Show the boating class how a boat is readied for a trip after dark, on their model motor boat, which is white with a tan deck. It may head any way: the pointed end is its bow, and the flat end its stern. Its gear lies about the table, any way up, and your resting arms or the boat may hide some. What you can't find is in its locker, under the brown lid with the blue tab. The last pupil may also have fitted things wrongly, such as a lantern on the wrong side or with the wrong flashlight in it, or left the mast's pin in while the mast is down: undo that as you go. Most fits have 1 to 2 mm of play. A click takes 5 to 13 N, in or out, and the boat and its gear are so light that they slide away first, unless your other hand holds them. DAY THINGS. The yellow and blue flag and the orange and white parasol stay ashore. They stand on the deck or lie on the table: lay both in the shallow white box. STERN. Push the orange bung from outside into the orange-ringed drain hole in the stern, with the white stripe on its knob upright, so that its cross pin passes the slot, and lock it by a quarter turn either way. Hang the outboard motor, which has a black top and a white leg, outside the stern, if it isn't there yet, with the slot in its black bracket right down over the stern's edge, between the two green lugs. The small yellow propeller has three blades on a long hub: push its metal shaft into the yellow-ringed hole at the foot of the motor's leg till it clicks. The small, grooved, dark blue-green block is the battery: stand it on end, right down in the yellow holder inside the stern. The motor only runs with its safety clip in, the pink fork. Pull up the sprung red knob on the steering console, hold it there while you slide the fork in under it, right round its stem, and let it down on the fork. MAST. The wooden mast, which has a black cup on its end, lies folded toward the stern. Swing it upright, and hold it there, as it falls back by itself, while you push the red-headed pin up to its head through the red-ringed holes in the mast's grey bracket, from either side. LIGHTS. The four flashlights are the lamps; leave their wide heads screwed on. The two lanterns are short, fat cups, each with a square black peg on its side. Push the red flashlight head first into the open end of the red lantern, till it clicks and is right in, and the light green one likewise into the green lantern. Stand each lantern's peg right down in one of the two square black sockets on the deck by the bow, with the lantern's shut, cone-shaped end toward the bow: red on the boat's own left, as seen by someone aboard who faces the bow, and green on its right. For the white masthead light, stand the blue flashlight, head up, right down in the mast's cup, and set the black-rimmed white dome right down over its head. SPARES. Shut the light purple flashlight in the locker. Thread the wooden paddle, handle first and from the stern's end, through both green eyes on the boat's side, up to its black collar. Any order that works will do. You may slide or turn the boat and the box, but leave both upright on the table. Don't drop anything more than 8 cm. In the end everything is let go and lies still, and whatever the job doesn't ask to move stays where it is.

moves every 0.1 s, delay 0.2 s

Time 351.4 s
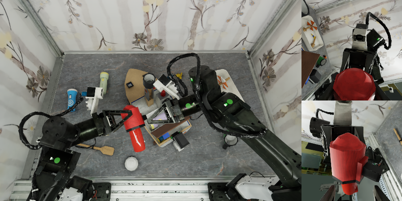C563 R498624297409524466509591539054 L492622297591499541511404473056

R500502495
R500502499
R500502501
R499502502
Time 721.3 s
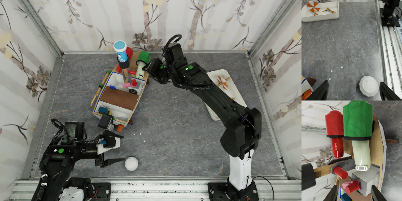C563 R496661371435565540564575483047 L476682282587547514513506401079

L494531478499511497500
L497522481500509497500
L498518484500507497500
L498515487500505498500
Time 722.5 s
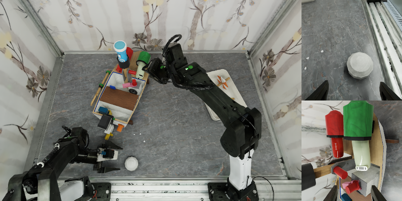C563 R496661371435565540564575483047 L469705276587549498494505400079

L501502490495500498500
L502499490495499498500
L502498490495499498500
L502497489494499498500
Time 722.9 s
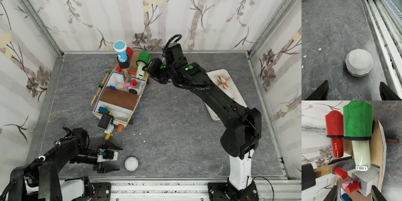C563 R496661371435565540564575483047 L469707277587549497493506400079

L502497489494499498500
L502497490494499498500
L502497492495499498500
L502497495497499498500
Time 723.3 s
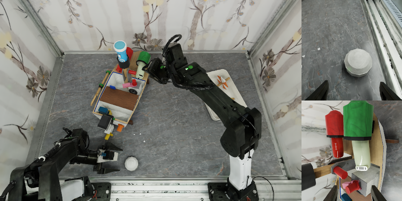C563 R496661371435565540564575483047 L469707275587549496493504400079

L501497498
L501498500
L501498501
L501498501
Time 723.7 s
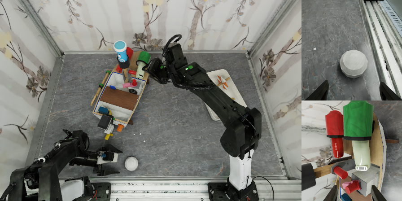C563 R496661371435565540564575483047 L469707273587549495494501400079

L501498501
L501499501
hold
hold
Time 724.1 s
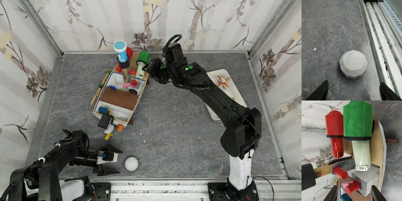C563 R496661371435565540564575483047 L469707273588548495494501400080

hold
hold
L510505500500502500500
L518509499501503501500
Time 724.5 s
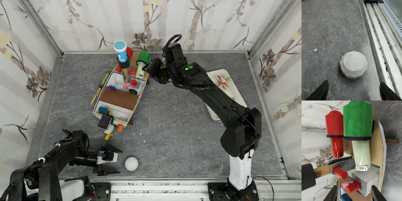C563 R496661371435565540564575483047 L470706273588547495494501400080

L522511500501504501500
L519510506
L512506511
L510505511501497500500
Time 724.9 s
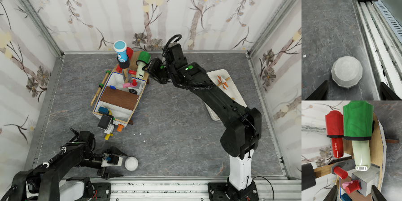C563 R496661371435565540564575483047 L474709270587548490488501401080

L510504511502497500500
L511504508
L510504507
L510503509502498499500
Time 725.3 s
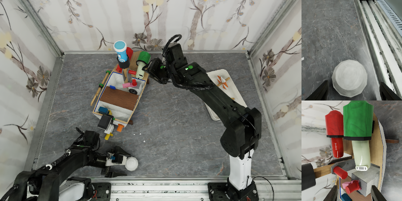C563 R496661371435565540564575483047 L477711271587548490488501401080

L510503509
L509503508
L507502507
L504501508
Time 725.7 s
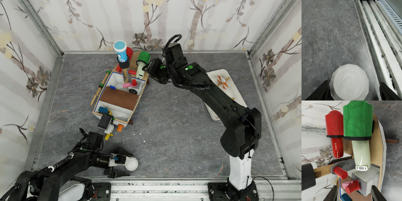C563 R496661371435565540564575483047 L480712271587548490489500401080

L503500508
L502500506
L502500505
L502500505
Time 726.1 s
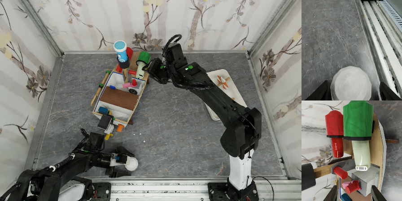C563 R496661371435565540564575483047 L481713271588547491490500401080

L501500504
L500501503
L500501502
hold
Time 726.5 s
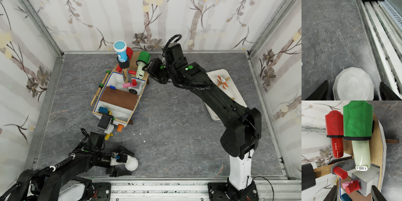C563 R496661371435565540564575483047 L481713272588547492490501401080

hold
hold
hold
L499501500500499501460
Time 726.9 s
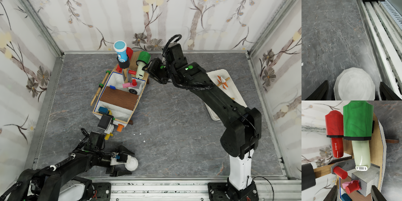C563 R496661371435565540564575483047 L482713272588547492490501400080

L499501501500499501460
L499501500500500501460
L500501500501500501460
L500501500501500501460
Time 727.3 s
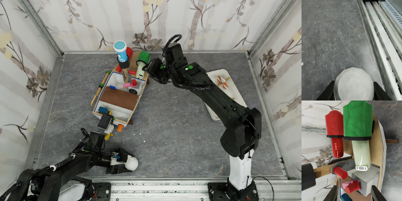C563 R496661371435565540564575483047 L481713273588547492490501400059

L499501500500500501460
hold
hold
hold
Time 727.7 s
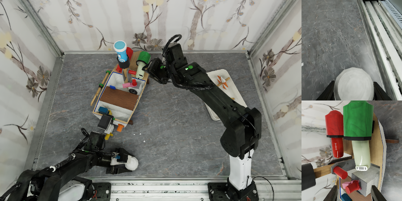C563 R496661371435565540564575483047 L482713273588547492490502401059

hold
L499486500
L498471501500499500490
L496453505501495500490
L493444508500492499490
L489441509496487499490
L487441510492485499490
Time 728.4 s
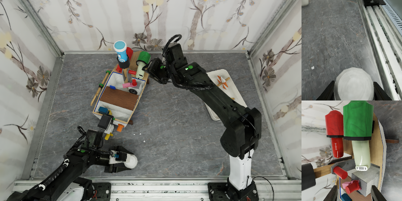C563 R496661371435565540564575483047 L481704275588548497492507401059

L487441513490483498490
L488440517491482498490
L489440521492480498490
L489440524494480498490
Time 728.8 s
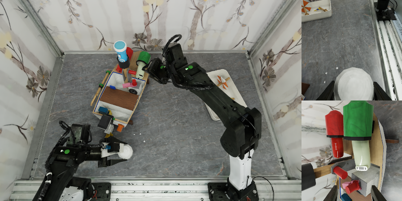C563 R496661371435565540564575483047 L478684282587547511508509401059

L489441530495478497490
L489442534496478497490
L491444539496477497490
L492444543497477497490
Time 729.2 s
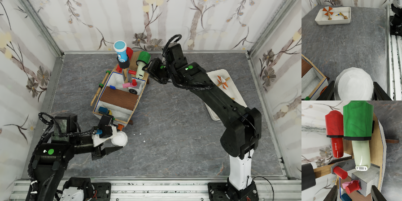C563 R496661371435565540564575483047 L475665290584547527528507404059

L493445548499476497490
L494444552501475497490
L495445556503475497490
L494445560504474497490
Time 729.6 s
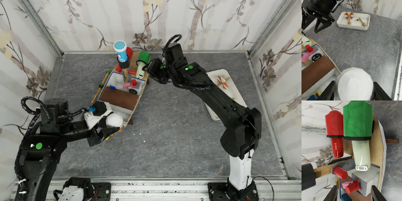C563 R496661371435565540564575483047 L473649302576548543548502412059

L495447564505473497490
L495448566506473497490
L496452560507475497490
L495456555507477497490
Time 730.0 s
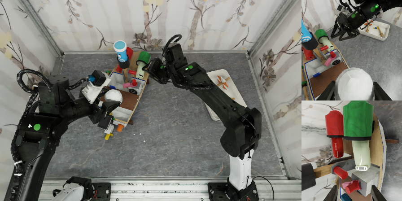C563 R496661371435565540564575483047 L474637319565550558567500425059

L496460550507479497490
L497463550507480497490
L498464550508481497490
L499466549508482497490
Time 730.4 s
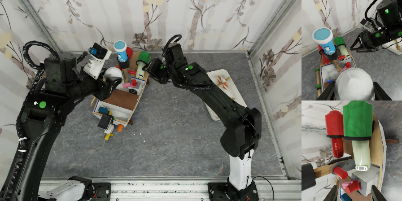C563 R496661371435565540564575483047 L474628335551550570580501440059

L499467549508482497490
L500468549508482497490
L500470547507483497490
L500478544506484497490
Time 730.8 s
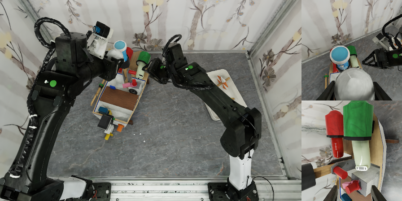C563 R496661371435565540564575483047 L476623351540549578589502454059

L500484538505486497490
L500489531505487498490
L500489525505490498490
L499491517505493498490
